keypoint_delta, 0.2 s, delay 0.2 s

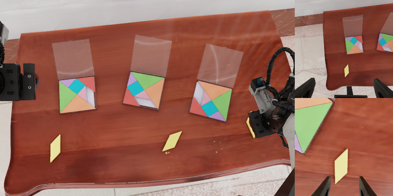R 317 809 258, 0 96 28, 95 -9 29, 45. L -277 554 263, 0 89 45, 100 0 0, 94. Camera 858, 0 93 38, 100 0 0

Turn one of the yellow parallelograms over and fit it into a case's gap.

R500507500498499497490504495
